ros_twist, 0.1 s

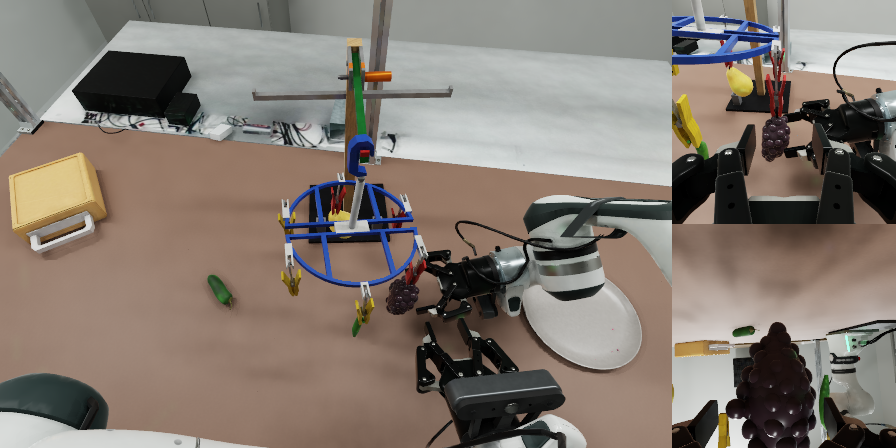R 483 -119 134, -27 94 -21, -96 -27 5, 88. L 360 -154 278, 91 24 -34, 25 -97 -1, 51. Camera 147 -15 839, 56 9 -82, 15 -99 0

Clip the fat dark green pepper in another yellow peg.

right_twist: {linear: {x: 0.037, y: -0.185, z: 0.041}, angular: {x: -0.08, y: 0.02, z: 0.07}}
right_gripper: {position: 0.084}
left_twist: {linear: {x: -0.064, y: 0.095, z: -0.022}, angular: {x: -0.06, y: 0.10, z: 0.11}}
left_gripper: {position: 0.051}
